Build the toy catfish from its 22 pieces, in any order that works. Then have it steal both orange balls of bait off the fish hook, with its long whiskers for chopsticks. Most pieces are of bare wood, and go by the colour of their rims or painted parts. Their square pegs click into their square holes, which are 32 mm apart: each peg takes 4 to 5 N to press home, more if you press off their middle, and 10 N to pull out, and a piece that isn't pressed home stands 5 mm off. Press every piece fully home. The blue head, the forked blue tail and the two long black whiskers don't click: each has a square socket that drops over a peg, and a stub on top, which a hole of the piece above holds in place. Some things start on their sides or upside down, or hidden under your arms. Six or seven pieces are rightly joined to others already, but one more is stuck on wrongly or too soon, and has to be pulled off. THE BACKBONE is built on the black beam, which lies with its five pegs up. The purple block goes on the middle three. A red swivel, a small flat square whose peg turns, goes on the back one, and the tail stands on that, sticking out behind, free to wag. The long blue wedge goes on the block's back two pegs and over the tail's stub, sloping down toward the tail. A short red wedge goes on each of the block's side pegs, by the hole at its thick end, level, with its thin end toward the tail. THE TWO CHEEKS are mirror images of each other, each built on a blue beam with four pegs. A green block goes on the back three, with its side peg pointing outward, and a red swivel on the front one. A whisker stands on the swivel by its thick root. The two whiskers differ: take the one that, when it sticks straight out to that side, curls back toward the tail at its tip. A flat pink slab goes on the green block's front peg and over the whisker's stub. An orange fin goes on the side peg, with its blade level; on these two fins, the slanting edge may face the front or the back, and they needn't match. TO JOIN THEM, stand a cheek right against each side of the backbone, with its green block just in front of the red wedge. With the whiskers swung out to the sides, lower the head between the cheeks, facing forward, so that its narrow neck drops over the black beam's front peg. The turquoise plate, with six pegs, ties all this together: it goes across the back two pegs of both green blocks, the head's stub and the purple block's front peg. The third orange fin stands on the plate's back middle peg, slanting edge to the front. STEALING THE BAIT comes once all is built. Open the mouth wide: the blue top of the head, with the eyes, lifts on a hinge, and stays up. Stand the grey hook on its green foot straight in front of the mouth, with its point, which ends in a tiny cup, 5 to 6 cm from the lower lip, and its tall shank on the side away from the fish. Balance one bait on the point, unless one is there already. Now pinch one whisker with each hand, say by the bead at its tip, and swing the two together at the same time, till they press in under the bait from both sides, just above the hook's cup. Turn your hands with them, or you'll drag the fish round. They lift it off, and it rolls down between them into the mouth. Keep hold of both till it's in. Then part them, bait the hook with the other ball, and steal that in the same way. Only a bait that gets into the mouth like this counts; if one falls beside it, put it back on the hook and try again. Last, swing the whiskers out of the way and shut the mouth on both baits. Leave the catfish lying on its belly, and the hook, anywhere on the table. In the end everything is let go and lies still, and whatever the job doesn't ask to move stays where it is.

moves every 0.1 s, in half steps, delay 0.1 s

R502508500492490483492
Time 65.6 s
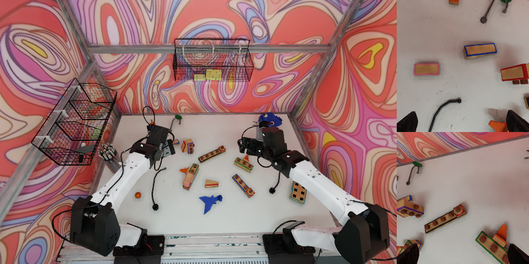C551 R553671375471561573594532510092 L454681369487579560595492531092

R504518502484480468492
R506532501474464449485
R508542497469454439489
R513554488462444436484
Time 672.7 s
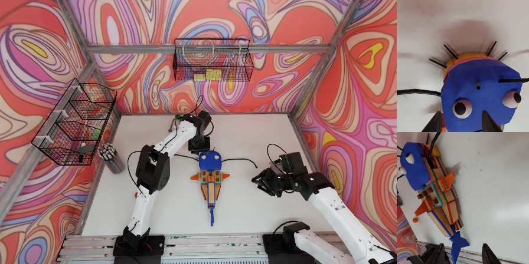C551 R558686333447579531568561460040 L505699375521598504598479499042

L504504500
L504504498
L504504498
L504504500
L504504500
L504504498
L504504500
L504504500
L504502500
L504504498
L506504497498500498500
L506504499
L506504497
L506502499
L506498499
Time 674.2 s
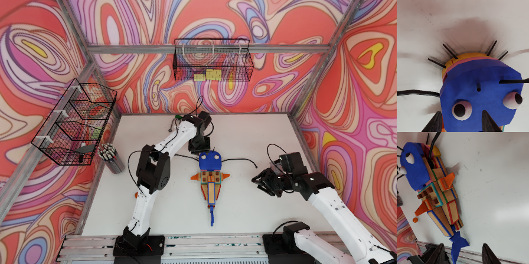C551 R558686333447579531568561460040 L505700375521598503598479499042

L506498499
L506498499
L506498501
L506498501
L506498501
L506498499
L506498499
L506498499
L506498501
L506498501
L502476502
L500454502504500498500
L498442500
L493442495
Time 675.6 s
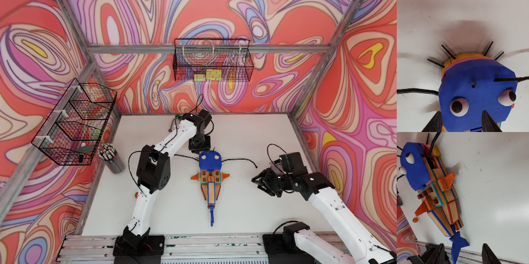C551 R558686333447579531568561460040 L506695376522597505597478499042

L491464491
L491486489496500502500
L491498489
L493498493
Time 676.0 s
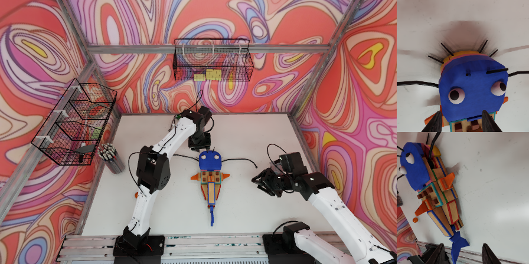C551 R558686333447579531568561460040 L505693375522597504598478499042

L494496497
L494496497
L494496497
L496496496
L496496496
L494496497
L494496497
L496496496
L496496496
L496496496
L494496497
L496496496
L496496496
L496496496
L496496498
L496496498
L496496498
L496496498
L496496498
L496496498
L496496498
L496496498
L496496498
L496496498
L498496498
L498496498
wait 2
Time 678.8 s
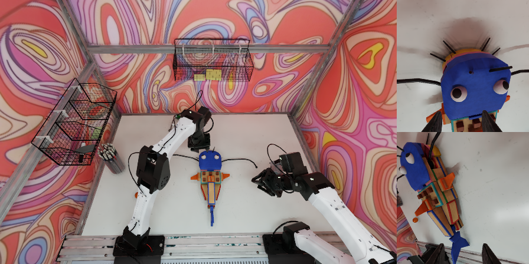C551 R558686333447579531568561460040 L504693374521598502598479499042

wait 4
L500496500
L500496500
L500496500
L500496500
L500494500
L500494502
L500494502
L500492502
L500492502
L500494502
L500492502
L502492502
L502492502
L502492502
L502492502
L502492502
L502492502
L502492502
L502492502
L502492502
L502494502
L500494502
L502494502
L500496502
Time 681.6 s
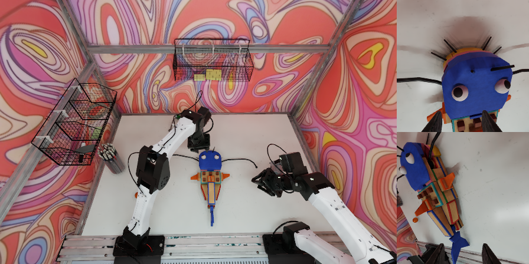C551 R558686333447579531568561460040 L504693374521598502598479499042

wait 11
L502516500498500500500
L504530496496500502500
L504534496
L503540494
L507538495
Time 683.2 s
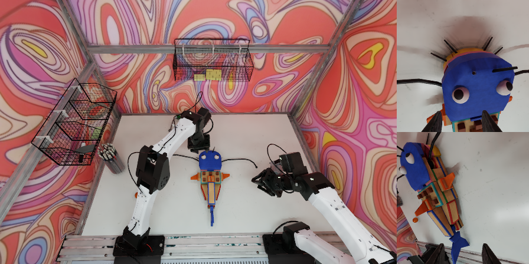C551 R558686333447579531568561460040 L504696374521598502598479499042

L508536497
L510532497
L510528497
L509528495
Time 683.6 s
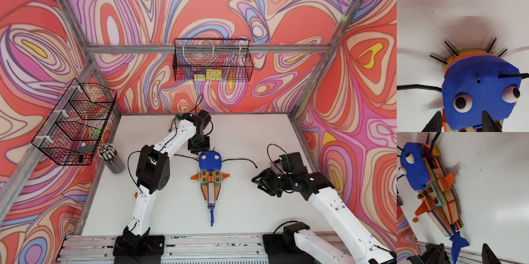C551 R558686333447579531568561460040 L504699374521598502598479499042

L508528497
L508530497
L507526495
L505524493
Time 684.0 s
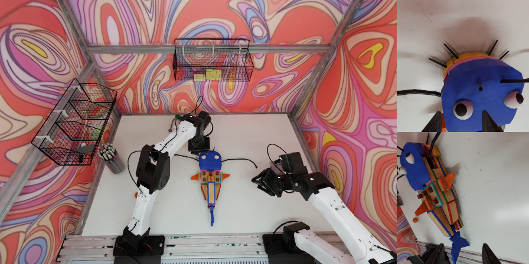C551 R558686333447579531568561460040 L505700375521598503598479499042

L505522493
L505522491494500503500
L505520491
L505518491
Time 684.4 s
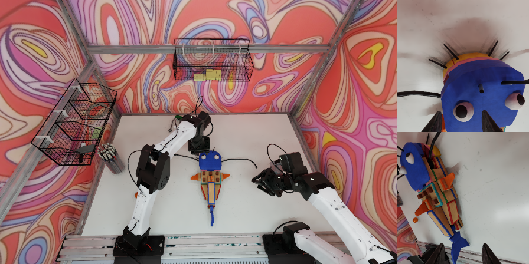C551 R558686333447579531568561460040 L505700374521598502598479499042

L505520493
L505518493
L505520493
L505518493
L505518493
L505518493
L505518493
L507520491494500503500
L507522491492500503500
L507520491492500503500
L507520491492500503500
L507520493492500503500
L507522493492500503500
L505522493492500503500
L505522493492500503500
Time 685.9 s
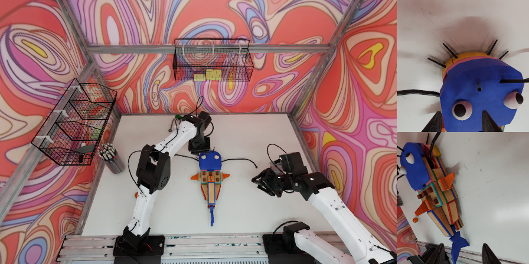C551 R558686333447579531568561460040 L505700374521598502598479499042

L505522493492500503500
L505522493494500501500
L505524493494500501500
L505522493494500501500
L505522493494500503500
L505524493494500503500
L505522493494500503500
L505524493492500503500
L507524493492500503500
L505524493492500503500
L505524493492500503500
L505522493492500503500
L507522493494500503500
L507522493494500503500
L505522493494500503500
L505522495494500503500
L505522495494500503500
L505522495494500503500
L505522495494500503500
L505522495494500503500
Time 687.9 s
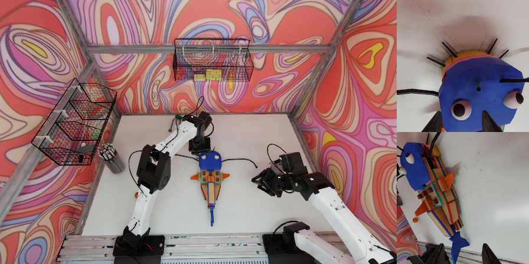C551 R558686333447579531568561460040 L505701374521598501598479499042

L504520496494500501500
L502512498
hold
hold
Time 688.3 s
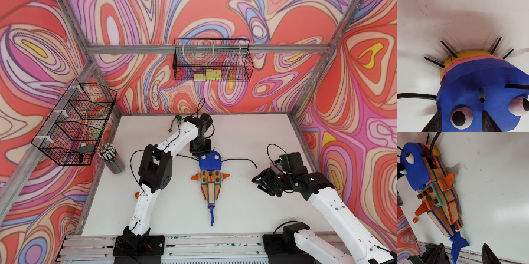C551 R558686333447579531568561460040 L506703373520598499598480499042

hold
L500500500500500500495
L500500500500500500495
L500500500500500500490
L500500500500500500490
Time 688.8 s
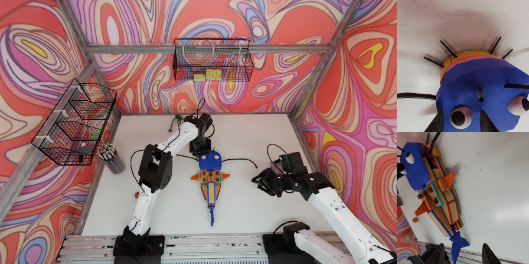C551 R558686333447579531568561460040 L506703373520598499598480499035

L500500500500500500490
L502500500500500498490
L504500500500500498490
L504500500500500498490
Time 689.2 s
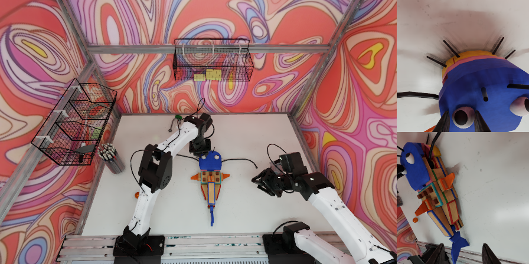C551 R558686333447579531568561460040 L505703373519598499598481500025

L504502500500500498490
L504502500500502498490
L504502500500502498495
L504504502500504498495
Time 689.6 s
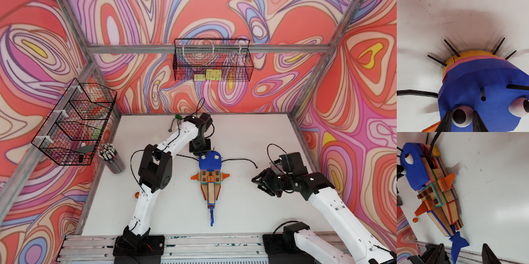C551 R558686333447579531568561460040 L505703373519598499598481501023

L504504502500504498495
L504504502500502498505
L505488507510502497500
L506474517521502493500
L506468519532500494500
L507464521539500493500
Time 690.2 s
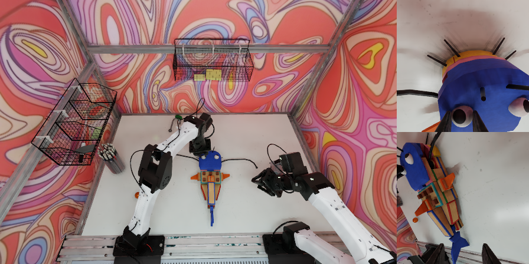C551 R558686333447579531568561460040 L505703373520598501598480501023

L509454525552500494500
L509448529560498495500
L509444525564498495500
L509442523564498497500
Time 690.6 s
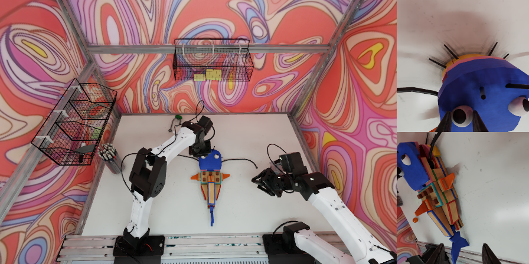C551 R558686333447579531568561460040 L505699372520595523598480497023

L508442519564498495500
L508440517564498495500
L506440515564496495500
L506440513564496495500
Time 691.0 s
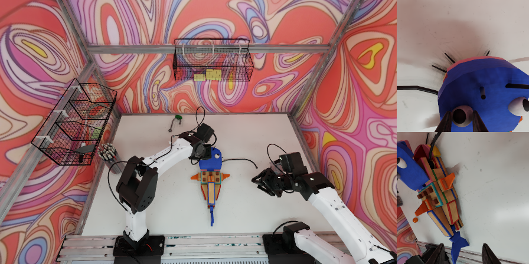C551 R558686333447579531568561460040 L505697371520588542598481493023

L505440511564496495500
L505440509564496495500
L505438505566496492500
L502438504566496492500
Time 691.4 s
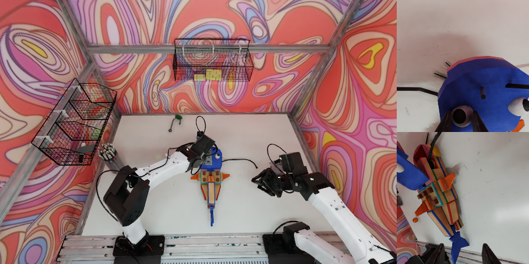C551 R558686333447579531568561460040 L506694369520576562598484489023

L502438502566494492500
L502438502564494493500
L502438498564494493500
L500436496563494491500
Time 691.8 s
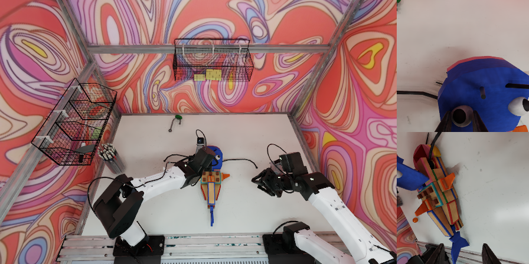C551 R558686333447579531568561460040 L506691365520557580598488484023

L499438492563494489500
L499440490563494489500
L497446488563492489500
L496452486561492489500
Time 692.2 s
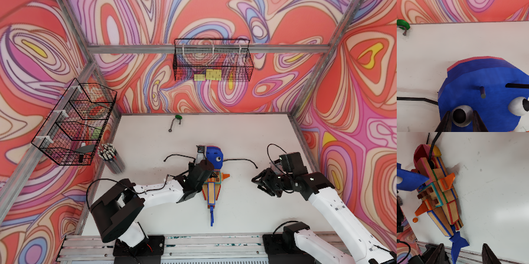C551 R558686333447579531568561460040 L506690363520539590598492482023

L497460488553494490500
L495466489545494491500
L495484489530498495500
L494500487518500500500
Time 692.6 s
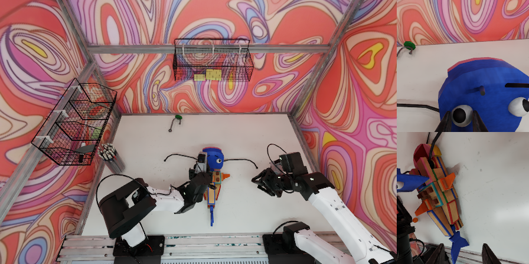C551 R558686333447579531568561460040 L506690360519520596598495481023

L495500491510500501500
L493500493506500501500
L493500495
L493500495
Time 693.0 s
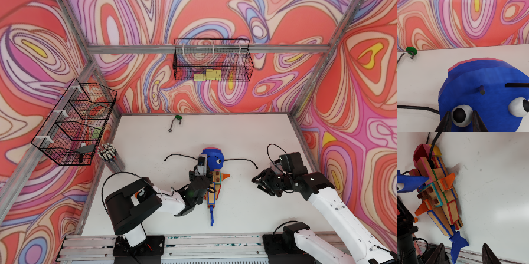C551 R558686333447579531568561460040 L506690360519517597598496481023

L493500495
L493500495
L493502495
L493500495
L493500495
L493500495
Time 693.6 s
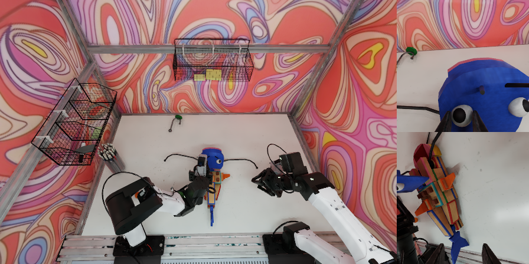C551 R558686333447579531568561460040 L506690360519517597598496481023

L493500495
L493502495
L493502495
L493500495502500502516
L493500495502500502516
L495500495502500502511
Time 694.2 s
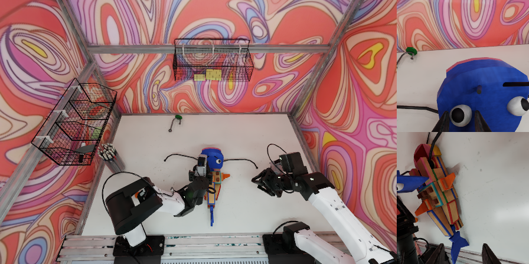C551 R558686333447579531568561460040 L506690360520517597598496480037

L496498496
L494498497
L494498497
L489486475
L483476454504498496500
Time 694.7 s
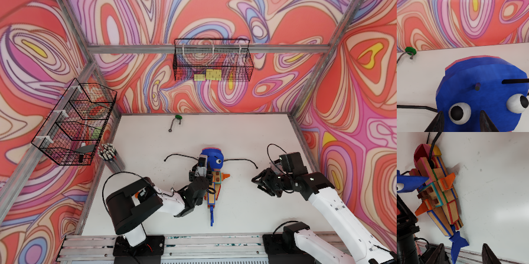C551 R558686333447579531568561460040 L507691359521517596598497480038

L468430467504496496500
L453384495504488496500
L426376559496482502500
L412394605489478513500
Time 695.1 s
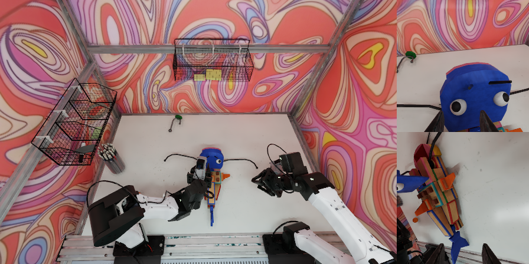C551 R558686333447579531568561460040 L501673359518514597598494482038

L401460638477480527500
L408516642466490534500
L414538641461498531495
L418536641463504525495
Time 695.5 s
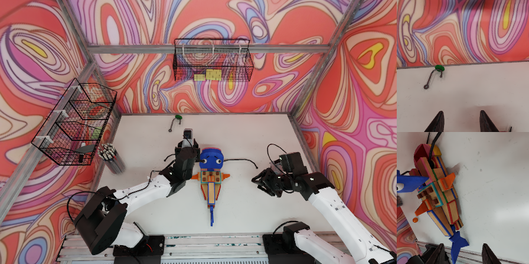C551 R558686333447579531568561460040 L484672385503530595600505495035

L422516640467510514494
L424500640473514507500
L424504640474518501500
L425514638474520499500
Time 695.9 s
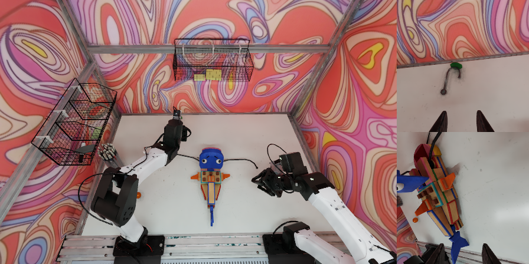C551 R558686333447579531568561460040 L470673407502542591600507495031

L434554625475522497500
L445586611479522494500
L462638575483520494500
L476666551487518495500
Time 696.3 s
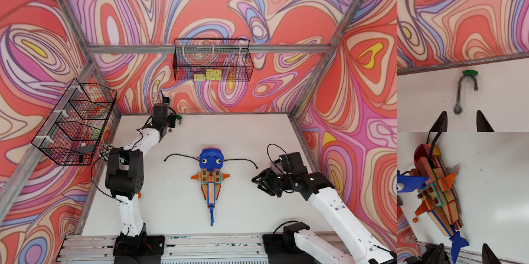C551 R558686333447579531568561460040 L457688426508555583599503488031

L487640546497514494500
L490604554509512495500
L495552563516506496500
L498510571520504498500
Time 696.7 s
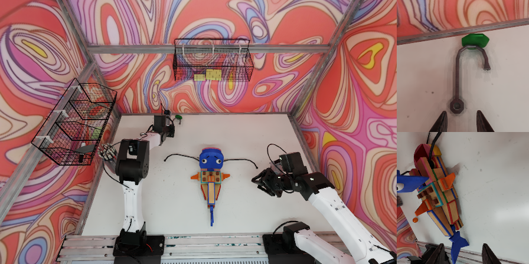C551 R558686333447579531568561460040 L456717430514563576598499482031

L499476559520502498500
L496466537518500500500
L494472517512500501500
L491478513510500501500
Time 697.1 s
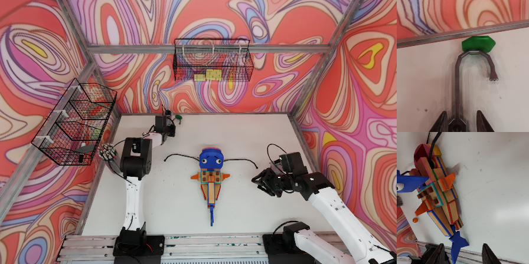C551 R558686333447579531568561460040 L457717435515560579598499481031

L491478513510500501500
L491478513510500501500
L491480513510500501500
L491480513510498499500
L491480513510498499500
L491480511508498499500
L491482511508498499500
L491482511508498499500
L491482511508498499500
L491482511508498499500
L491482511508498499500
L491482511508498499500
